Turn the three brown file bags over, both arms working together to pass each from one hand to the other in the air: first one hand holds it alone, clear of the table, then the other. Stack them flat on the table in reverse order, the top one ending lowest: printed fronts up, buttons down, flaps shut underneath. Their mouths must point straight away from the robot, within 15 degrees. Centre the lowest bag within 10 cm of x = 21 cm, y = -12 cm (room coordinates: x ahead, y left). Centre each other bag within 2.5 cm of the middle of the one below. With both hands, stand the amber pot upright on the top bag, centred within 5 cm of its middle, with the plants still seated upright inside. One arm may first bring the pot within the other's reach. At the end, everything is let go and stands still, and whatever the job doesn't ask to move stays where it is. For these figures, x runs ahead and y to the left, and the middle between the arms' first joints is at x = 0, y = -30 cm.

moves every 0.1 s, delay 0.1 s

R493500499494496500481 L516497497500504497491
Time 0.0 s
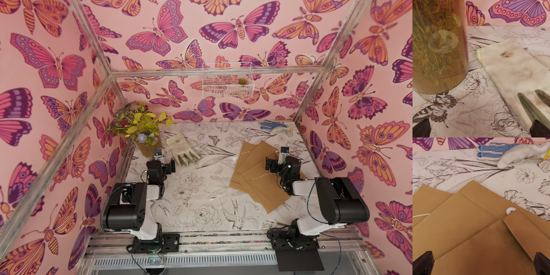C550 R595704380503546589600504494095 L435700377492537592600503508095

R487499499488492500481 L532494494499509494491
R477496498481487499471 L551490489498514490487
R469492498478483498480 L564487485497518487492
R464498492472480497471 L571490481495519485487
R463506485466479495481 L573494479493519484491
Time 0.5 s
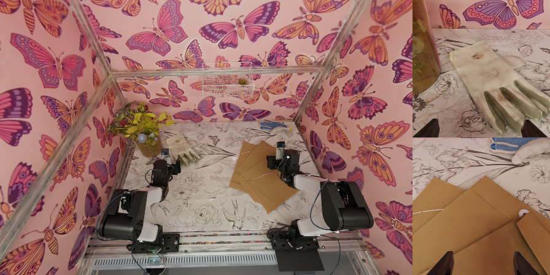C550 R590701382495558581600502504052 L450696375508537593600495494077

R464511480463479494471 L574497473491516481491
R465514478462479492480 L574495469491514478500
R469519474464480491471 L577491459489511474494
R474518472466482491481 L578490451487509471500
R479517473471485492495 L580491441483507469494
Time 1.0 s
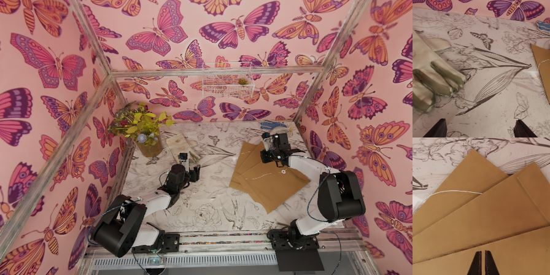C550 R576700383485583554596498529003 L483695363540540582591470470064

R482515477475486493500 L579495436478504468495
R484518479478488493500 L576498434474501468494
R485520482480488492500 L575496436471499468500
R486522484482489492500 L573493442470496470494
R487523487484490492500 L572488446470495470495
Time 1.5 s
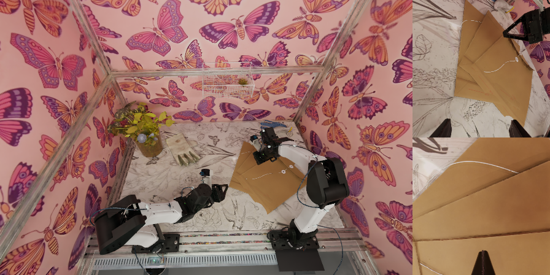C550 R569706379487595529590499544000 L518696334567542562568432472056

R490521488486491493500 L566486454470493472493
R492520490488492493500 L561487460471493474500
R495515491490494494500 L550488473473492477494
R497510492492495495500 L542489481476493479500
R499505493494497497500 L532498494479493482500
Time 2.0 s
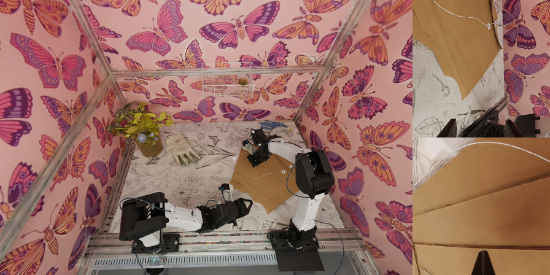C550 R564714378491599515585500552000 L544696314578541548546411501046

R500502494496498498500 L527506501482493483500
R500501494496499498500 L523518505484494485500
R500501494496499498500 L522524507486496485500
R500501494497499498500 L520519506489497485500
R500502495497499498500 L518511507492498485500
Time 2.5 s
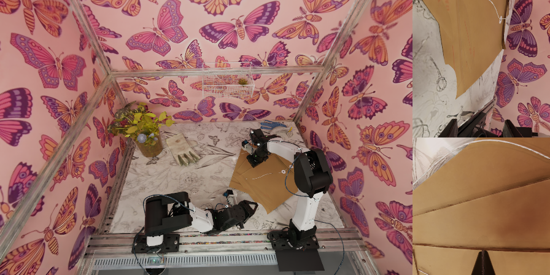C550 R564714378492599513585499553000 L552707313579541545534409523045

R500502495497499499500 L515496506496499487500
R500501497 L512488504498500489500
R501500498 L510485503499500492500
L508488503500500494500
L506492502500500496500
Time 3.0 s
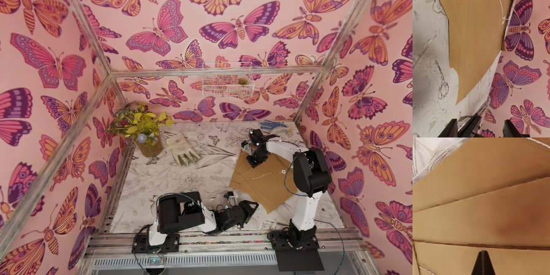C550 R564715376494599511584500554000 L555710314582536545525407528045

L505493502500500497500
L504496502
L503498502
hold
L500502500
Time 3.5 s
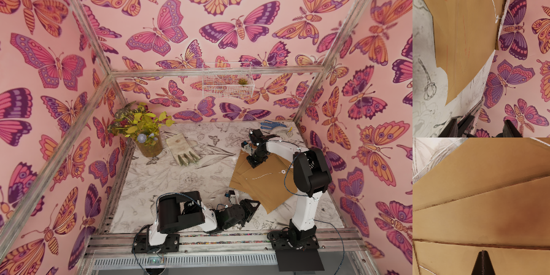C550 R564715376494599510584500554000 L556707315583533545522406528045

L499503499
L499503500
L499502499
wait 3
R501502500 L500502501
R502505500 L501504501
R503508499 L502506503
R504512499 L504507505
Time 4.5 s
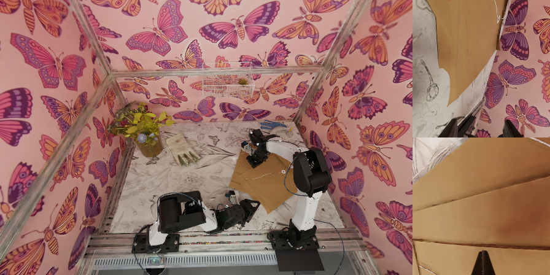C550 R564715376494599510584500555000 L556708315583533545522407528045

R504515498 L505505506
R504516498 L506503506
R503514498 L505501504
R502514496 L505501504
R503514495 L505501504
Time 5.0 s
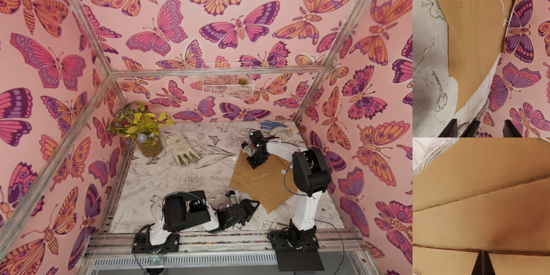C550 R565717376493599511584499555000 L557712317582535545523407529045

R503514494 L505501505
R503512494 L505500504501501499500
R503510496 L503498503
R502508497 L503497502
R502508496 L502497501
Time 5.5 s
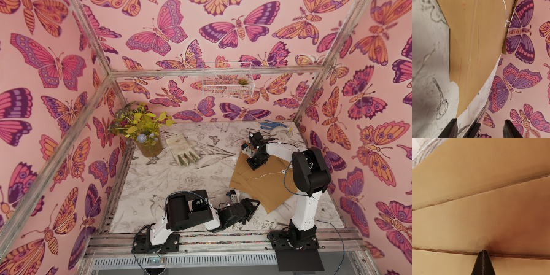C550 R565719375494599511584499555000 L558713318583534545523407529045

R503508497 L502497501
R502508496 L502498501
R502508496 L502498501
R503507496
R503507496
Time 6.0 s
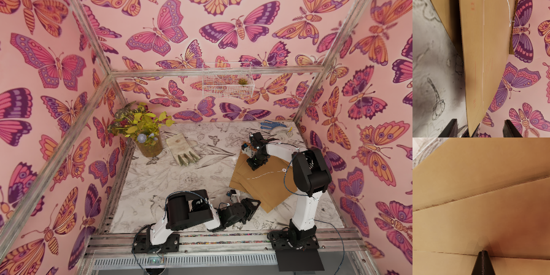C550 R565719376493599512584500555000 L559713318583533545522407528045

R503507495
R503506495
R503507495
R503506495
R503506495
R503506495
R503506495
R503506495 L506502503
R503506495 L513503507
R503507495 L520506510
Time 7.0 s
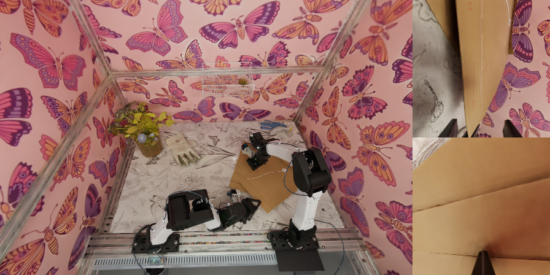C550 R565719376493599512584500555000 L560713319583533545522406528045

R503506495 L523508512
R503506495 L519510509
R503506495 L514511507499501503500
R503506495 L506510503499501503500
R503507495 L501509500499501503500
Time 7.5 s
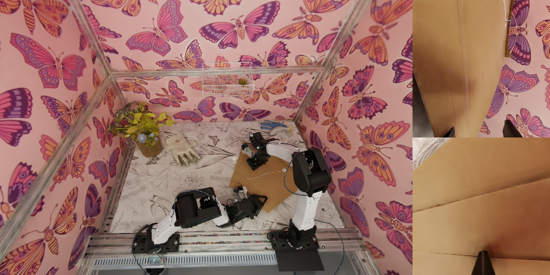C550 R565719376493599512584500555000 L569713323584530545519406527045

R503507495 L499508499499501503500
R503506495 L499507498499500503500
R503506495 L498507499499500503500
R503507495 L498506499499500503500
R503506495 L499505499
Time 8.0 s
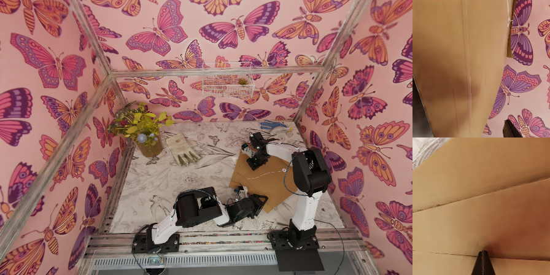C550 R565719376492599512584500555000 L569714323584531544521406528045

R503506495 L499504499
R503506495
R503506495
R503506495
R503507495
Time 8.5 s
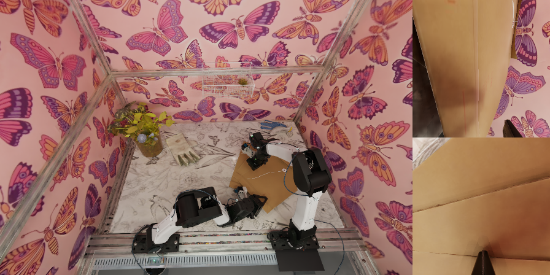C550 R565719376492599512584500555000 L568716323583533544522407528045

R503507495
R501502500500501500500 L500499500500500500460
R500497505502501502500 L500499499500500500460
R498486511505501503500 L500499500500500500477
R496477515505501504500 L500501499501501501488
R495462517508501505500 L497495500502501500489
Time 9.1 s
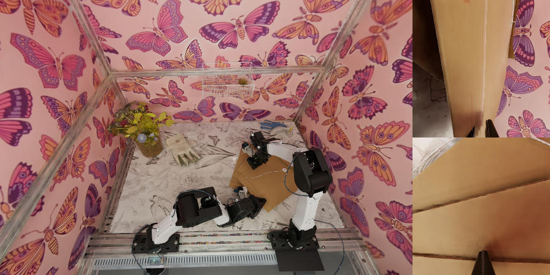C550 R564718378491599515584500554000 L569714323584532545520406528012

R494448518510500506500 L494493498502502499490
R498432509513501509500 L485491496501503499493
R501419502516501512500 L477489495500504499500
R505409492519502516500 L471489493501504499500
R507409484520503519500 L472480495503504497500
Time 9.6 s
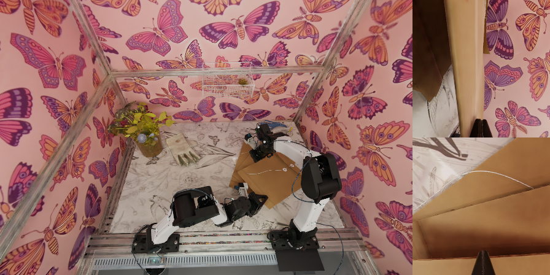C550 R564700382483594528585500553000 L568705324587520545513402518003

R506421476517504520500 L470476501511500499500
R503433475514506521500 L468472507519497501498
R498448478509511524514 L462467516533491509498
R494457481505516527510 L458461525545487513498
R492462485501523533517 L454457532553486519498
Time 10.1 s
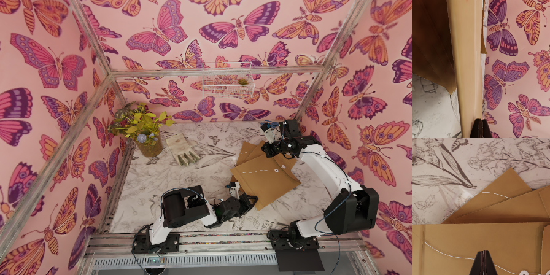C550 R569673374466580550589510545007 L555704324585522548525403501003

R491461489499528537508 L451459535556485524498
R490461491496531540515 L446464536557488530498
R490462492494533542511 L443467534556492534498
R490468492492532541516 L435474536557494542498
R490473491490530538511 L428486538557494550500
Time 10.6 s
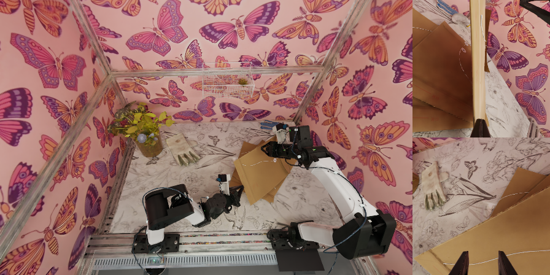C550 R567664368455567559587548511032 L536693336573513567557435450000

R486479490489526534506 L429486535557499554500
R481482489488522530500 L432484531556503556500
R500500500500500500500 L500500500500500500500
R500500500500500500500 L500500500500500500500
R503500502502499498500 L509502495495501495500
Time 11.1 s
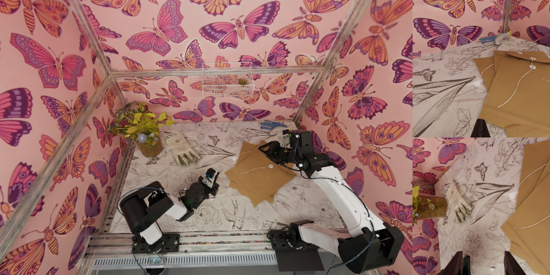C550 R564662364452563561570570484040 L514691349563514577578498437000

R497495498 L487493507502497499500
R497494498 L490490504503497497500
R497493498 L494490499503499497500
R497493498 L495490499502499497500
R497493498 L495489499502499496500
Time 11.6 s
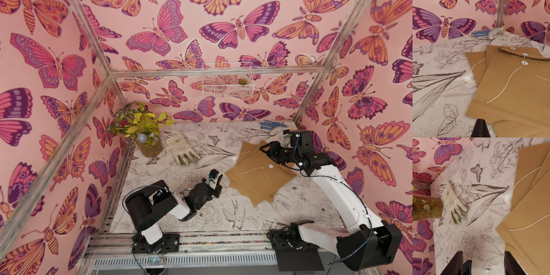C550 R565663364452564560571569483040 L515693349563516576578496437000

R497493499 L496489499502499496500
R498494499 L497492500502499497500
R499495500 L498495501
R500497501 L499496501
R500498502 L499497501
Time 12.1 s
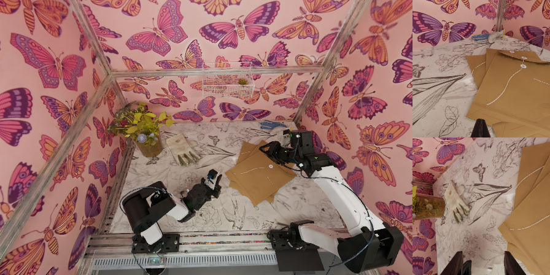C550 R564662363452563561570569484040 L514691349563514577578495437000

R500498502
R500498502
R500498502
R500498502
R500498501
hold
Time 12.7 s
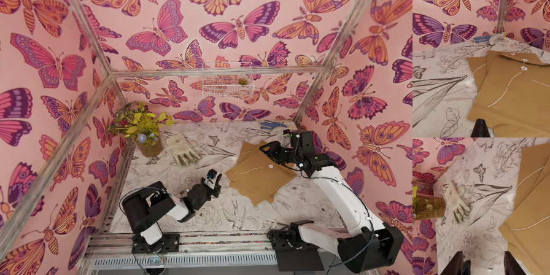C550 R564662364452563561570570484040 L514690349562513577578495438000

hold
R503507509500496493494 L504501494493501495514
R506514518500492486494 L508501488487502489508
R509523529499486477491 L513503480478503483510
R512531534498482471494 L517506474471504480500
R516536537496477467491 L520510468464504478510
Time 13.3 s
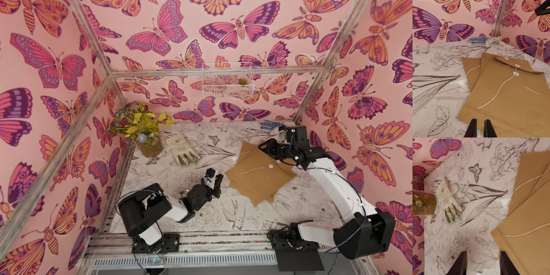C550 R564665370454568557579561491030 L515688346564513575576479439011

R519540538495474464494 L521511466460504477506
R522543539493470463491 L523511465456503477510
R522546537491468463494 L524510466454501477507
R523547533489467466491 L526508466453500478510
R523549528487466468494 L526508467453499479507
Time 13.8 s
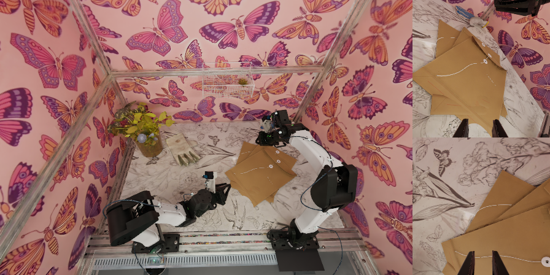C550 R567677389468584544595528515018 L521690335571522566562437454025

R523548521485469473493 L525509470455498481510
R522548515485471477495 L524509472457498483507
R519546505485478482490 L523507478462498486510
R517544498486483486494 L522506483467498488507
R513542492489489491500 L522514489473498489500
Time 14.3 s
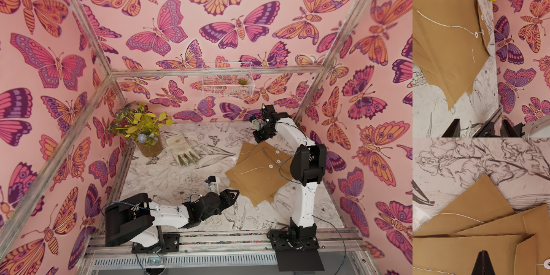C550 R571695405485595526587500549000 L531692324578533554540408499042

R511541490491493495500 L523523493477498490500
R509541490493497497500 L523535498481499490500
R508544491494499498500 L525534501484500488500
R508540493495500499500 L523524503489500487500
R507534495495500499500 L520515503492501487500
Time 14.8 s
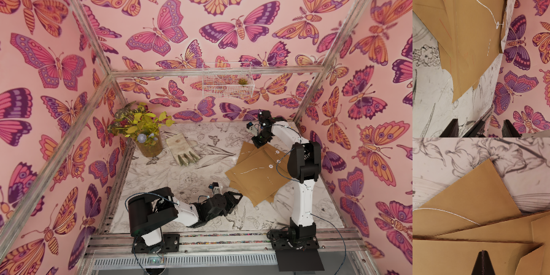C550 R572706404488597521583498556000 L536706323578540548532408525043

R507525496495500499500 L516499503496501488500
R507520495495500499500 L513493502498501491500
R507518492494500499500 L511492500500501494500
R508517490493500499500 L509496500500501496500
R508517489493500499500 L508499499
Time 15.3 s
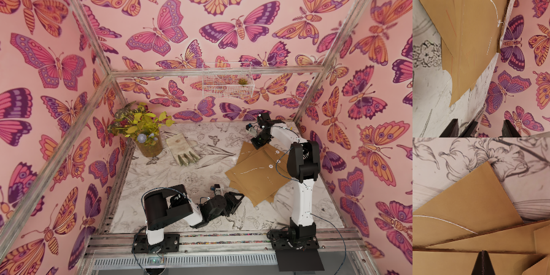C550 R572709406488596523583497556000 L539708324581534547522407529043

R508518488492500499500 L507502499
R507516488493501499500 L505503499
R504512490494500499500 L503503498
R501505492496500500500 L502502498
R499500497
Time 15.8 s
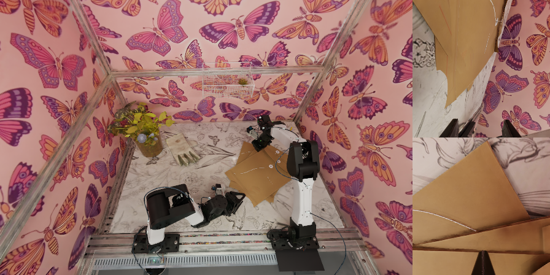C550 R574714403489598518583499556000 L541708324582533547521406529043

R499498499
hold
R499498501
R499498501
R499498502
R499498502
R499498501
R499498501
R499498501
R499498501
R501501499500501500500 L500501501
R502504497499502499500 L501503501500501500500
R503507495 L501505502
R505511493498503499500 L502506502
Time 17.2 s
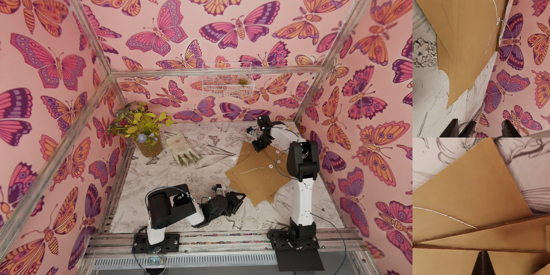C550 R574714403489598517583500556000 L541708324582533547521407529043

R505510494499503499500 L502503502
R504508499 L502502504501501500500
R504507502 L502501505
R503505503 L501502505
R504507501 L500504504501501500500
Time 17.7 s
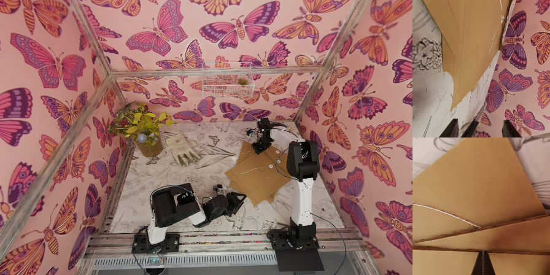C550 R574717400490598514584501555000 L542711324583534545522407530043

R504508499 L500505504
R504508498 L500503504
R504506497 L500502504502502500500
R504505497 L500499503
R504505497 L500498503
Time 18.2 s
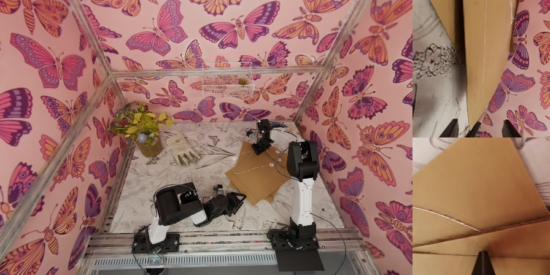C550 R574719400489598516584500555000 L543713325583534544522407530043

R504504497 L500499502
R504504497 L500499502
R504505497 L499499502
R504504497
R504504497
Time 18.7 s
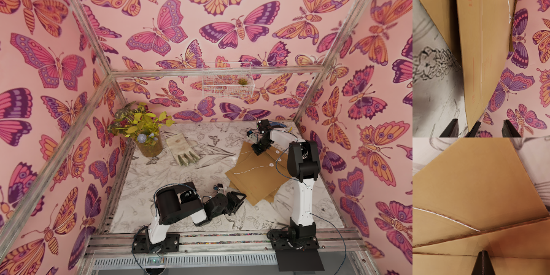C550 R574719401489598517584500554000 L543712326584533543522407528043

R504504497
R503504497
R503504497
R503504497
R503504497
R503504497
R503504497
R503504497
R503504497
R503504497
R503504497 L506502503
R503504497 L513504507
R503504497 L521507510
R503504497 L525510512
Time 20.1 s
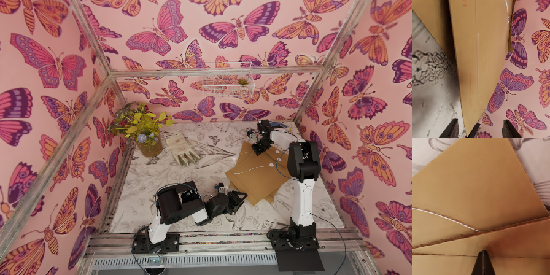C550 R574719401489598518584500554000 L545712327584532544521406527043

R503504497 L521512510
R503504497 L516513507498500502500
R503504497 L508512503498500503500
R503504497 L503510501498500503500
R503504497 L500509500498500503500
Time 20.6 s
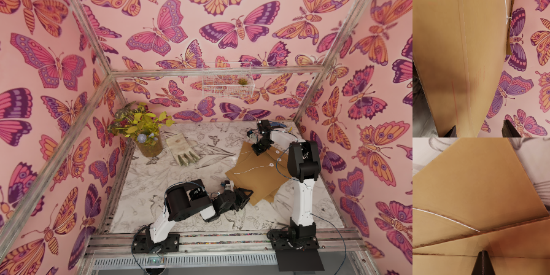C550 R574719401489598518584500554000 L552713331584531544520406527043

R503504497 L500508499498500502500
R503504497 L501507499
R503504497 L501507500
R503504497 L501506499
R503504497 L500504499
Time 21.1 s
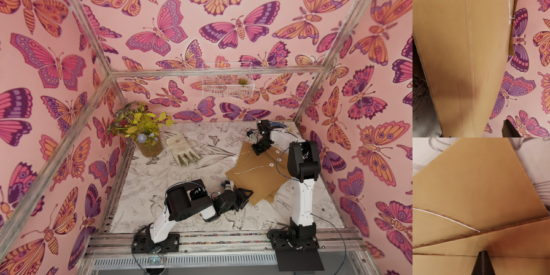C550 R574719401489598518584500554000 L553715331584532544521406527043

R503504497 L500502499
R503504497
R503504497
R503503497
R503504497
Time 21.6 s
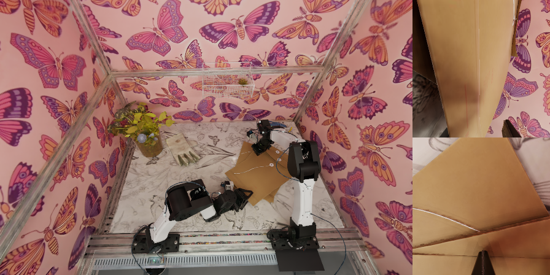C550 R574719401489598518584500554000 L552715331584533544522407529043

R502499502500500500500 L500500500500500500460
R501494507503500502500 L500500500500500500460
R500483514505500503500 L500500500500500500478
R498475519506499504500 L499505499499500502490
R496459522509499505500 L496501498500501502491
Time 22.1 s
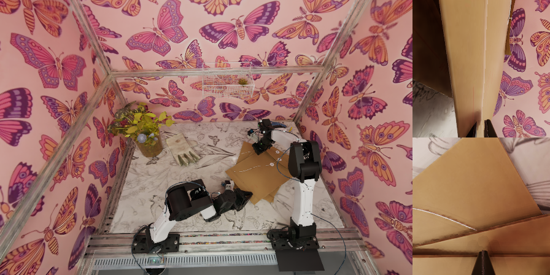C550 R575717401488597519585500553000 L553713331585529545518405527009

R494446524511499506500 L491500497500501501492
R491433511513498510500 L483492496501502500494
R490419498516498512500 L477483495502503497495
R490403481519499516500 L473480494503504497500
R490393469522500519500 L472479494504504497500
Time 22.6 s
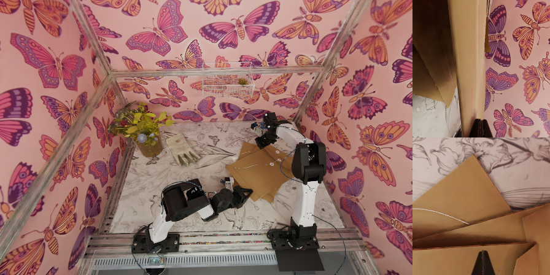C550 R577704404483595527586500551000 L551705332587520545512403519003

R489400464521503522500 L472477499512500500500
R488412464520504523500 L472473504520497502500
R485431468516510525514 L470469512535491510498
R483443469513514528510 L467464520548487516498
R479449470509521533517 L464461526556486522498
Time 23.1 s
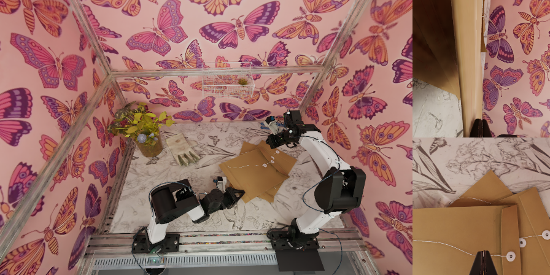C550 R578675386468583546590511542007 L541703331585522547522403504003

R477448472506526537508 L461462529560486527498
R474448474503529541515 L457466530560489532498
R472449475501531543511 L453469531559491536498
R470456477498529541516 L449469531560495542498
R468461479495526539511 L447470529562498547498
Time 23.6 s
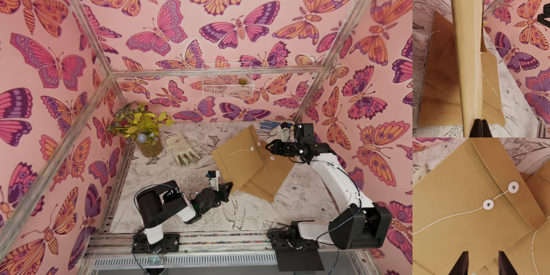C550 R573666370458570558588548505032 L525697341572518567559434453003

R467467484494522534505 L446473528562501552498
R468473486493520530500 L447477525561503556498
R465477487492519526500 L452479522557506557498
R464477488492518524500 L455479519555508557498
R464477490494516522500 L462479515549509552498
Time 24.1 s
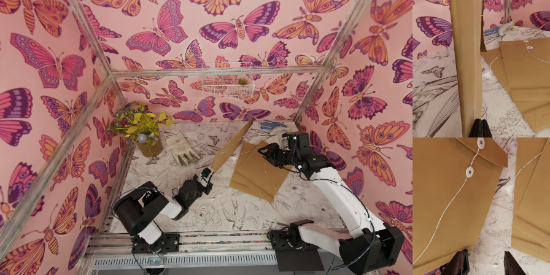C550 R561664360451565558564572473040 L502691354560517578575520438003

R467478492495515520500 L467481512544509547498
R475478496498513517500 L479482506535509536498
R480476499500510514500 L486483503528508527498
R488475503504507510500 L495482499520507516498
R492475504506504507500 L499481497515505508498
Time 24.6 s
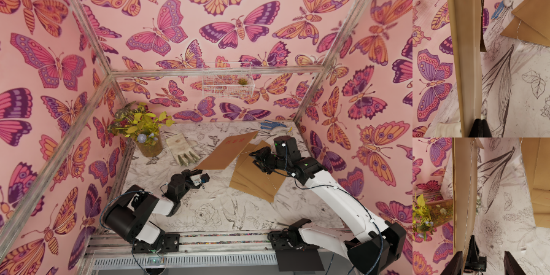C550 R550665355450566556546575453040 L491690359558519579545574450003

R494475505508502506500 L500480497512503502498
R494474505509500505500 L500480498510502500498
R493475504509499504500 L499480498509501498498
R493475504509498504500 L499480499509501497498
R494477503508498503500 L499482499508501497498
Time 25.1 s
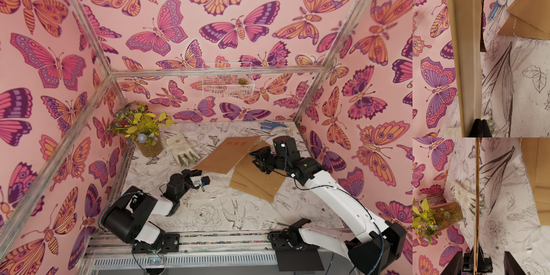C550 R550664356450565557542576451040 L491689358559518578538580453003

R496480503507499503500 L500485501506500497498
R496484502505499502500 L500488501505500498498
R498490502503499501500 L500492501503500498498
R499496501 L500497500
hold
